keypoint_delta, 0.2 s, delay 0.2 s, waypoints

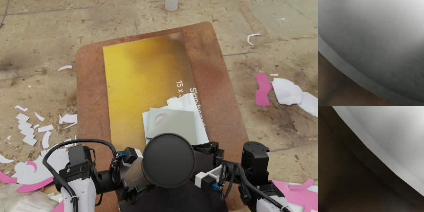R 100 704 266, -91 25 34, 5 -74 67, 92. L -44 691 229, 84 42 33, 43 -17 -89, 92. Camera 1038, 0 83 56, 100 0 0

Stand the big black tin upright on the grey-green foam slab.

R485466502496490492490492481 L521472506504480498517482493
